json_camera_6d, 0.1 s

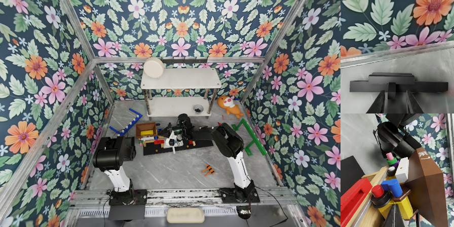R -70 133 894, -97 22 5, -21 -82 -52, 0. L -394 256 922, -88 9 47, 24 -77 59, 31. Camera 908, 0 -63 -78
{"right": {"position": [-0.070, 0.133, 0.894], "rotation": [0.074, 0.520, -0.851, -0.214, -0.825, -0.523], "gripper": 0.000}, "left": {"position": [-0.394, 0.256, 0.922], "rotation": [-0.417, -0.632, -0.653, 0.237, -0.769, 0.593], "gripper": 0.031}}

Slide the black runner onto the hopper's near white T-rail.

{"right": {"position": [-0.070, 0.133, 0.894], "rotation": [0.075, 0.520, -0.851, -0.213, -0.825, -0.523], "gripper": 0.000}, "left": {"position": [-0.397, 0.263, 0.928], "rotation": [-0.441, -0.650, -0.619, 0.245, -0.751, 0.613], "gripper": 0.032}}
